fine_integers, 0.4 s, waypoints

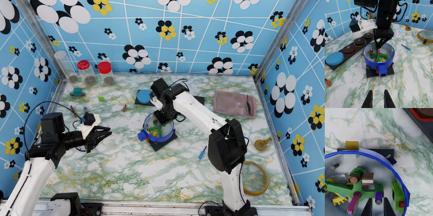R 367 -37 110, 16 12 -98, 60 -80 0, 15. L 250 177 215, 44 -83 -34, -88 -47 1, 15. Camera -93 -31 884, 56 1 -83, 2 -100 1
36704,-3745,10961,-29105,-9659,-2866,1486,25001,17708,21505,18661,-11062,13078,1491

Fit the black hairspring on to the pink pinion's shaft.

37569,-6915,16553,-29257,-8719,-3556,2064,24992,17705,21478,18647,-11066,13082,1421
